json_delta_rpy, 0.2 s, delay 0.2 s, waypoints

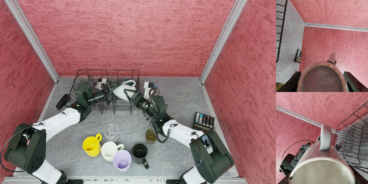R 376 -15 272, 64 76 4, 33 -23 -91, 79. L 406 27 269, 48 -87 -8, 10 -3 99, 73. Camera -107 -58 879, 63 -1 -78, 0 -100 1

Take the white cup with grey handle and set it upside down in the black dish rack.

{"right": {"position": {"x": 0.0, "y": 0.0, "z": 2.0}, "rotation": {"roll": 0.2, "pitch": -0.5, "yaw": 0.3}, "grip": 0.45}, "left": {"position": {"x": 0.0, "y": 0.0, "z": 2.0}, "rotation": {"roll": 0.1, "pitch": -0.2, "yaw": 0.0}, "grip": 0.32}}
